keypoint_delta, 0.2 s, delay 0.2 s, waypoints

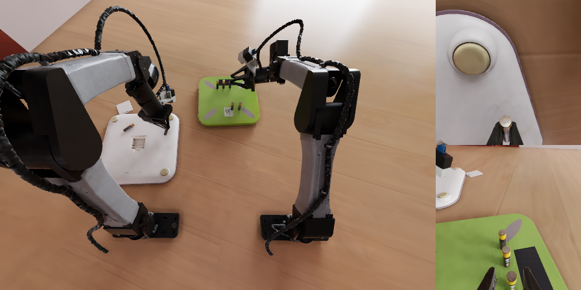R 61 475 490, -94 30 16, 16 -1 99, 27. L -197 500 282, 14 98 -15, 94 -18 -27, 9. Camera 556, 0 92 38, 100 0 0

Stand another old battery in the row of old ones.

R565450408532567527568593521 L558469545608440563640444577
